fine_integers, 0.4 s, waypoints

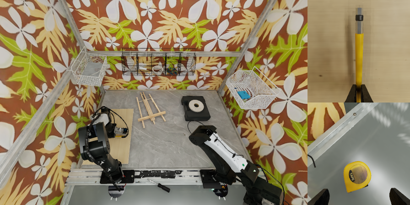R -141 -433 80, -45 -43 -78, -70 71 1, 83. L 253 374 36, -1 -1 -100, -100 -2 1, 7. Camera -135 91 880, 64 -1 -77, -1 -100 1
-14074,-43263,7956,9496,-23091,3242,8290,25326,37418,3634,22320,-21984,17,732

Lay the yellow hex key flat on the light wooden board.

-15066,-44814,4078,9539,-23214,3227,8382,25206,37442,1142,22343,-21994,-12,2044
